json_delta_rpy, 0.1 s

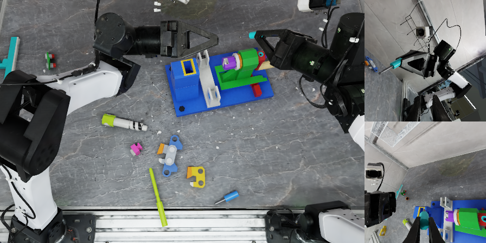R 370 -166 265, 68 64 -35, 33 -70 -64, 12. L 348 -58 286, -11 -98 19, -47 22 85, 17. Camera 3 6 815, 32 -1 -95, -1 -100 1

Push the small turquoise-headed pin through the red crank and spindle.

{"right": {"position": {"x": 4.7, "y": -4.4, "z": -4.7}, "rotation": {"roll": -4.0, "pitch": 1.2, "yaw": -0.3}, "grip": 0.00}, "left": {"position": {"x": -1.0, "y": 0.0, "z": 1.5}, "rotation": {"roll": -0.2, "pitch": -0.4, "yaw": -0.2}}}
